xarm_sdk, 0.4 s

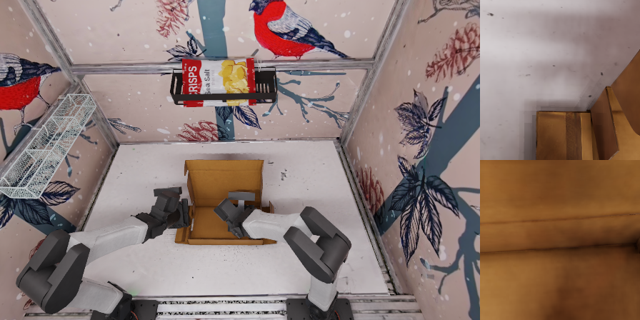R 282 -65 14, 63 -4 -78, -7 -100 -1, 41. L 302 160 28, 66 -12 -74, -2 -99 14, 43. Camera -127 -76 887, 65 1 -76, 0 -100 -2
right.set_servo_cartesian([282.5, -65.5, 14.4, -179.3, -39.2, -4.6])
right.set_gripper_position(474)
left.set_servo_cartesian([301.9, 159.6, 28.2, 169.1, -41.0, 5.8])
left.set_gripper_position(493)

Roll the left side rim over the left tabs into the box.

right.set_servo_cartesian([275.8, -70.3, 8.7, -181.1, -37.3, -3.0])
right.set_gripper_position(479)
left.set_servo_cartesian([302.2, 156.7, 36.2, 165.2, -42.0, 8.7])
left.set_gripper_position(444)
